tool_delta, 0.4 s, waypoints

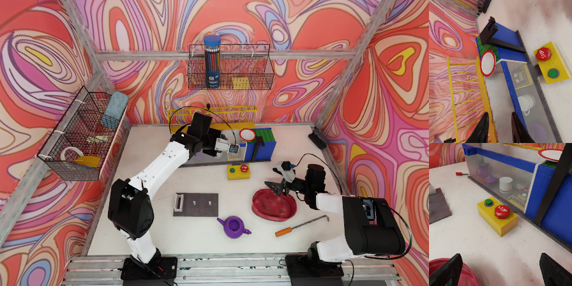R 251 777 450, -77 33 54, 58 1 81, 82. L 40 636 530, 61 62 49, -20 72 -66, 27. Camera 891, 0 77 64, 100 0 0

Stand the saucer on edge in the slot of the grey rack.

R500500500500500500501 L493486564509498530499
